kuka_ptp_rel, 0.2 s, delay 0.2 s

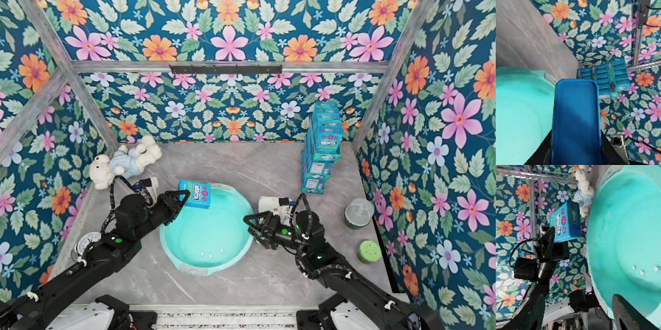R joints 28 56 20 23 -37 78, 228 -70 204, 40 90 -19, -2 -20 -98, 66. L joints -22 62 30 15 14 -66, 320 130 215, 77 -58 -28, 0 -44 90, 33. Camera -112 -61 905, 63 -1 -78, -1 -100 0

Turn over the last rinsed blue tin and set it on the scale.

R: PTP_REL {A1 2.25, A2 5.98, A3 0.43, A4 7.47, A5 1.26, A6 2.39}
R: GRIP(66.0)
L: PTP_REL {A1 -6.59, A2 -0.72, A3 -4.44, A4 6.31, A5 -6.53, A6 -5.08}
L: GRIP(22.9)
